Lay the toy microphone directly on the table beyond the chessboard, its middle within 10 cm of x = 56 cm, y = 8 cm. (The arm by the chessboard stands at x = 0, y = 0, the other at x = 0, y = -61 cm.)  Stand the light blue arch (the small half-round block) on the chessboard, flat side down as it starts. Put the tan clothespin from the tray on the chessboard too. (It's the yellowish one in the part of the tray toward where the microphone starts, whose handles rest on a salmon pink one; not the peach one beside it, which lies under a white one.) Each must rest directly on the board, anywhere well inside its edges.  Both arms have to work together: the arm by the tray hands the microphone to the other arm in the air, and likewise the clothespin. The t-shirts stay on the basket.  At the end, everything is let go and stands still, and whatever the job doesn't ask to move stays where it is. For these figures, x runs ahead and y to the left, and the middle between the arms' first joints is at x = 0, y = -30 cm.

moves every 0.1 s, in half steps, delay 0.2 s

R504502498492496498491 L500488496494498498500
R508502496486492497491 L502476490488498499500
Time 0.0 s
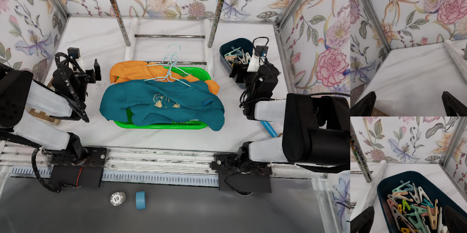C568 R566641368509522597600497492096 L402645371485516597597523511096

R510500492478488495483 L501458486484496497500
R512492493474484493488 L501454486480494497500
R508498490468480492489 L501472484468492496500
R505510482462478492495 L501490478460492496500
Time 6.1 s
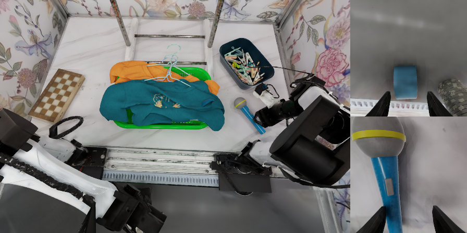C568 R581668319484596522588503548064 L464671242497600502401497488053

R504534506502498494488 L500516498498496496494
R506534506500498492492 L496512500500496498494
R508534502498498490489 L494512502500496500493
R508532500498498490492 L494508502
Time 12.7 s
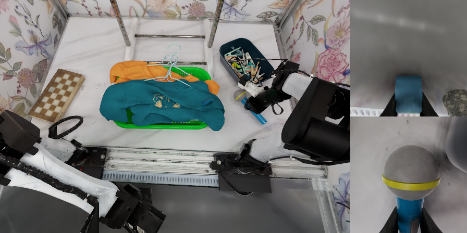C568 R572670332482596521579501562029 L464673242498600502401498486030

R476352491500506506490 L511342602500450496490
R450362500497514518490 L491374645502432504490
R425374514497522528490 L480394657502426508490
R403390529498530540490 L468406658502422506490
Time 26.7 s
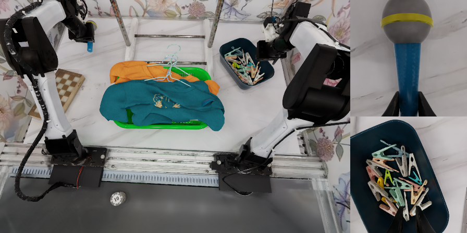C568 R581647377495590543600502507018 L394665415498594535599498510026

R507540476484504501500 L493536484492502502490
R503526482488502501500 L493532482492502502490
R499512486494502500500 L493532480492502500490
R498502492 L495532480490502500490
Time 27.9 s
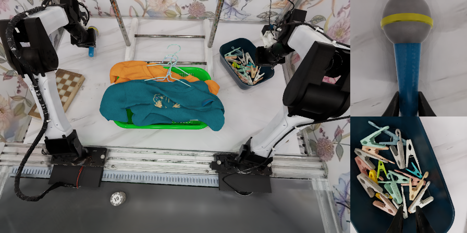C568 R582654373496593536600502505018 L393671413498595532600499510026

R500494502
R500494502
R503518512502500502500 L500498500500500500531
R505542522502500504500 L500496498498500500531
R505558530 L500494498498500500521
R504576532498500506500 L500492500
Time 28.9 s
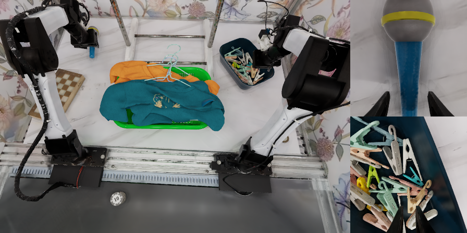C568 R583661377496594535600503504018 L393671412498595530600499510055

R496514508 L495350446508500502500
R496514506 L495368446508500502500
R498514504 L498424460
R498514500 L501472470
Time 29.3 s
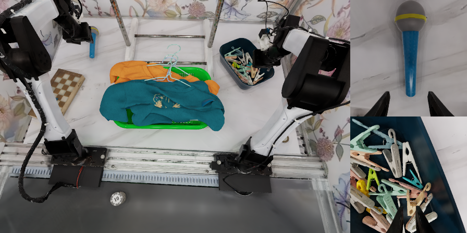C568 R583661378496593537600503504018 L392655406497595532599499510055

R500510500 L501494480
R500504498 L501492486
L500490490
L500490492
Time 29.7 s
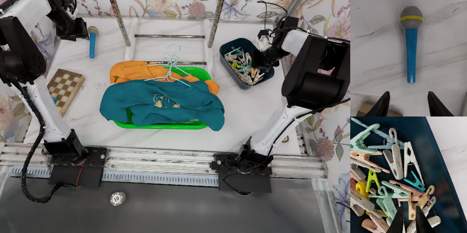C568 R583663378494593536600504505018 L392650403497595532599499510056

L500488494
L500488496
L500488498
L500486500
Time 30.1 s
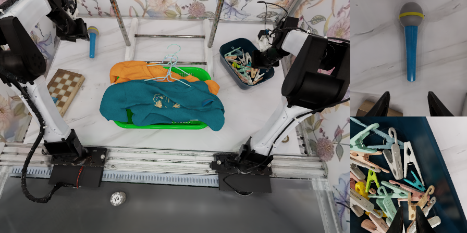C568 R583663378494593536600504505018 L392650402497595531600500510056

L500488502
L500490502
L500496502
hold
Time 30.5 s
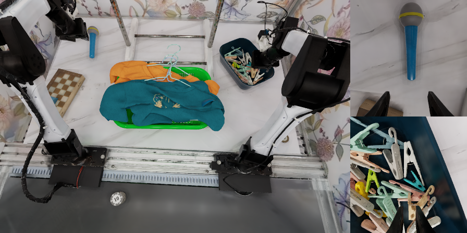C568 R583663378494593536600504505018 L392649402497595531600500510056

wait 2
R500512504
R500524508502502498500
R501532512
R499538516
R499528516
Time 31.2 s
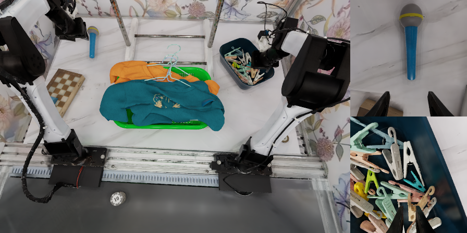C568 R583665378494593537600504504018 L392649402497595532600500510056

R501518514
R500508510
R500506508
R500506504
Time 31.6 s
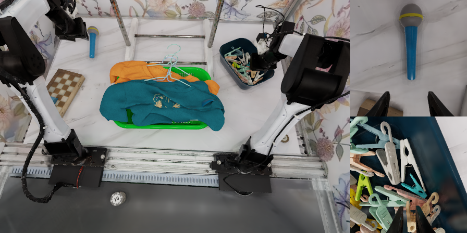C568 R583668379494593537600505503018 L392649402497595532600500510056

R500506504
R500506502498500498482
R500504502498500498482
R498500502500498498495
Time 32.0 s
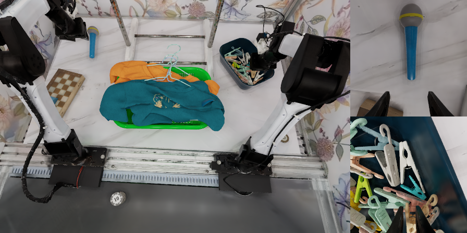C568 R583669380495593537600505503012 L392649402497595532600500510056

hold
hold
hold
hold
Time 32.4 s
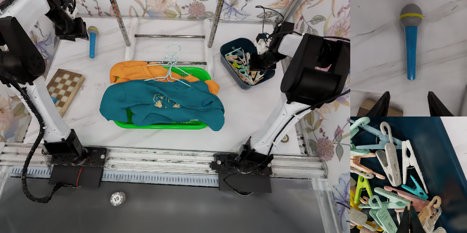C568 R583669380495593537600504503003 L392649402497595532600500510056

hold
hold
R502472494 L511488487504500494500
R503448486 L525478473505498488500
R499394482 L547456446511498475493
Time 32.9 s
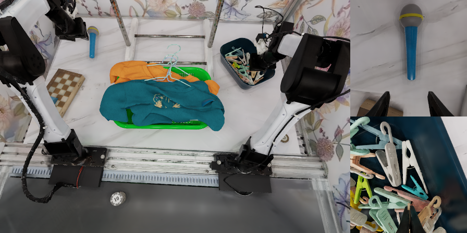C568 R583669380495593537600504503003 L392649402497595532600500510056

R497344482504500502498 L569434431518496465493
R463312476517502515498 L590418420522494455491
R426314458521504529498 L604412421526494449494
R381348432520504549498 L621418428523496439495
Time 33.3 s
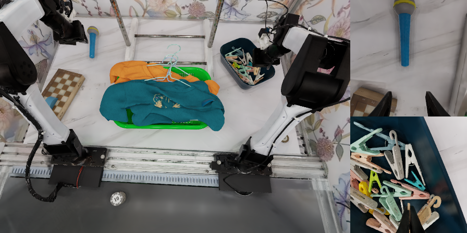C568 R583657379495593537600504504003 L397643392505594535599491511048

R352374425519502561498 L635426433519500431500
R342394422515498569498 L645432441514504423500
R340396424514498573498 L651434443512508419500
R338392430514494577498 L655434444508514416500
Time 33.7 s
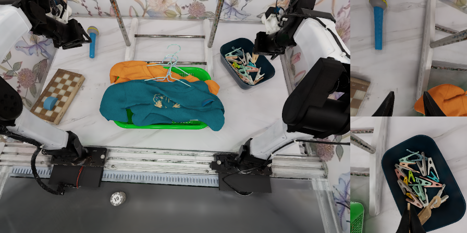C568 R568633372480585549598520505003 L412629378527584547593465511043

R336392430512490580498 L657432444506518412500
R333394434508486584498 L655432444500524410500
R331398440506480586498 L653436442496530410500
R329408444502474588498 L643438441494536414500
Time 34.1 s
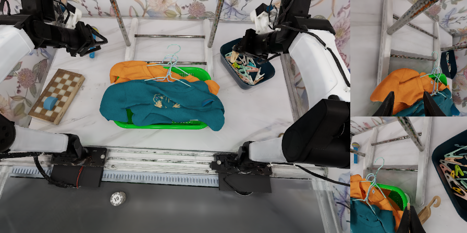C568 R543620362452570552585551510003 L434621368558566549574433504043

R329416448500468588498 L635442435492542418500
R346428457496464582498 L615446434490544426500
R364432467498462576498 L599446435491544434500
R389442475497464568498 L581452436493544442500
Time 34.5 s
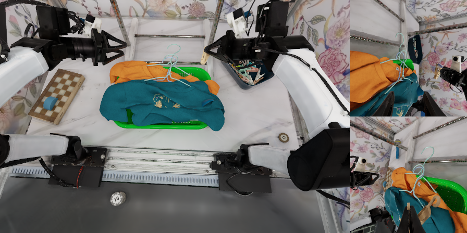C568 R516612353422547542558580517003 L454617358584540536543410499043

R401456479497462562498 L571456432496544450500
R415468480497460554498 L557466435494544458500
R425470478498460548498 L549474438494542464500
R443466477504464542498 L539484446495538470500
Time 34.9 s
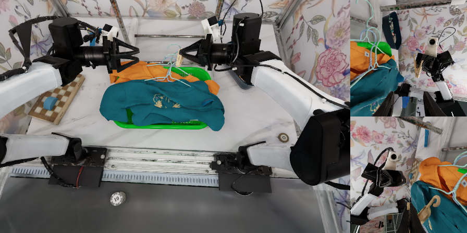C568 R498611349406523525527595516003 L466614349597517518518402499043

R453464474506466536498 L532490450495532476500
R475462477511476527498 L520488465499524484500
R491462480513484517498 L513486477502516490500
R503464482513492511498 L507490486502512494500
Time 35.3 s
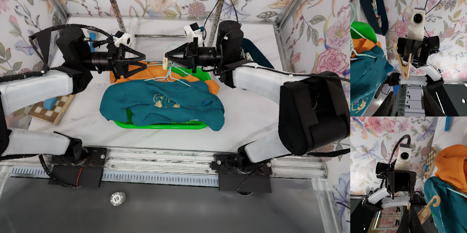C568 R487613349401507508508599512003 L472613342600504503504400502043

R505472484510494508498 L506500490500508496500
R505478486508496506498 L506506490498508498500
R505482488508496504498 L506512492496508500500
R506486490506498504498 L506512494496506500500
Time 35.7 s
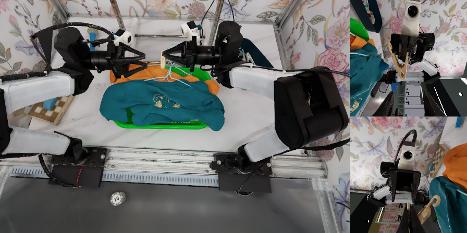C568 R486610348400502505502599515003 L472610341600500500500400499043

R506488492506500502498 L504508496
R504488496 L502504496
R502490498
R502496500
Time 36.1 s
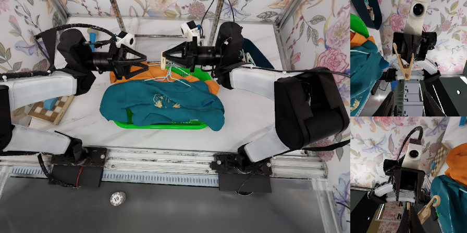C568 R486609346400500503501599517003 L473611340600500497500400501043

hold
hold
hold
hold
hold
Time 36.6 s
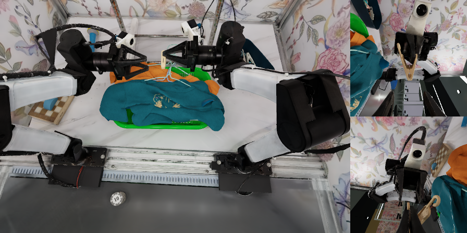C568 R486608346400500503500598518003 L473611340600500496500400501043

hold
L524498499498500498494
L548498496496500496494
L562496497
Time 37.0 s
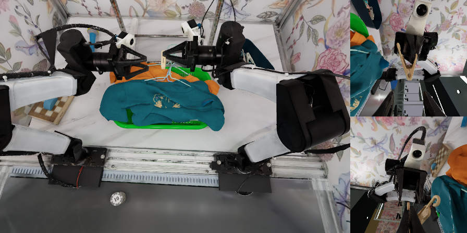C568 R486608346400500503501598518003 L474611339600500496500400501041

L563492509498496496500
L551482518502492496500
L545476524504490496500
L527476523506490496500
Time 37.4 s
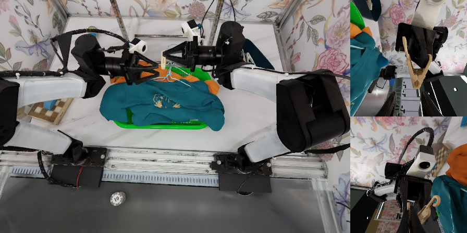C568 R486609346400500503501598518003 L483614336600500491501400506037

L517480521504490496500
L507486520504492498495
L505486518504494498495
L503484516504496498495
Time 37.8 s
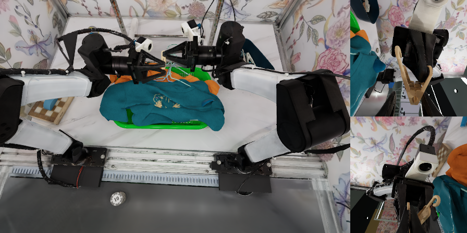C568 R486609346400500503501598518003 L487613336600499493500400505036

L503486514504496498500
L503488512504496498475
L500494508502498498477
L500498506500498500489
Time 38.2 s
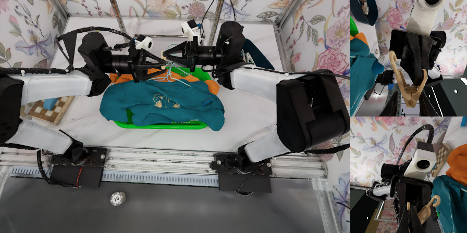C568 R486609346400500503501598518003 L487612338600499494499400504024

L500498504500498500492
L500498502500498500492
L500498502500498500492
hold
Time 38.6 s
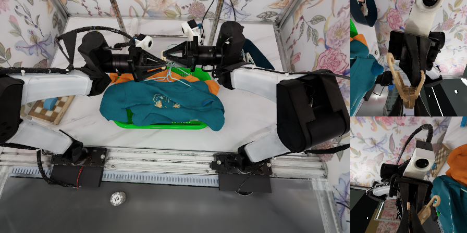C568 R487609346400500503501598518003 L487611338600499494499400504016

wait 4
R500500502500500500514
R500500502500500500513
R524498501500500500511
R548500500 L498500494
R586500508500516500516 L472500493
R611506511498530500516 L444500495502504502490
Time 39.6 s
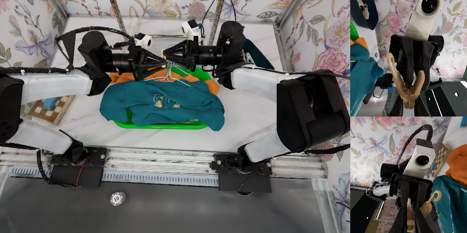C568 R488608346400500504501598518016 L488611339600499498499400504016

R598508507498530500517 L422496500506496508490
R576508508496526500509 L414498494511490515490
R540510504494514500505 L424502492513486523490
R518516501492506500500 L432514493511484529490
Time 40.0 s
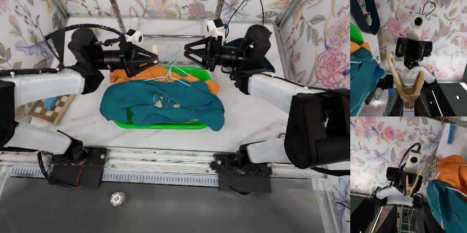C568 R504607348402499519503598520037 L479609343600499503499400501016

R506514500494502500500 L432524501508480534490
R502512502494502498500 L428526510508478538490
R502512502 L420530510508476542490
R502512502 L414534506506478546490
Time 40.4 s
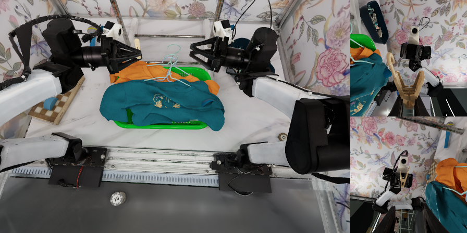C568 R507607348403499523504598520040 L468605344598510516511401492016

R502508500 L402542501507480552490
R502508500 L392548497505480556490
R502506500 L375560492503484564490
L365566487501486570490
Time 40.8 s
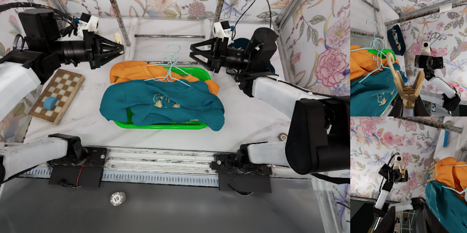C568 R507608348403500523504598518040 L453606349590529534534407488016

L351580483496494578490
L343596482488500583490
L339608478480508585490
L338612472476516585490
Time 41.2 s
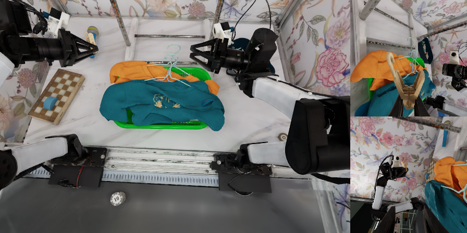C568 R508609348403500523505598517040 L429611352569555548566425492016

L342610472470526582490
L343610474466532580490
L343612474460540574490
L342612472453544570490
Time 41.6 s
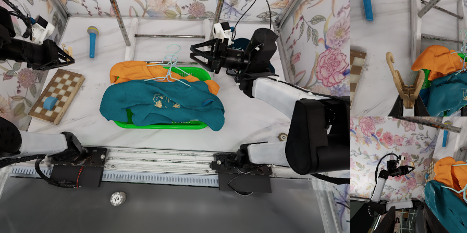C568 R508609348403500523505598517040 L403627352539583539591459497016

L350616471449548563490
L361620473447552555490
L407616477462540536490
L445608483477526521490
